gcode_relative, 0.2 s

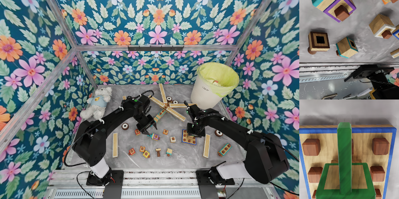R 226 -218 78, -2 1 -100, -25 -97 0, 31. L 224 42 150, -29 -53 -79, 54 -78 32, 50. Camera -46 62 799, 62 0 -78, 0 -100 0

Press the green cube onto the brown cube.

T1 G91 G1 X3.7 Y1.2 Z4.8 A0.4 B-1.5 C-0.2 S0.0
T2 G91 G1 X0.0 Y0.0 Z0.0 A0.0 B0.0 C0.0 S51.0
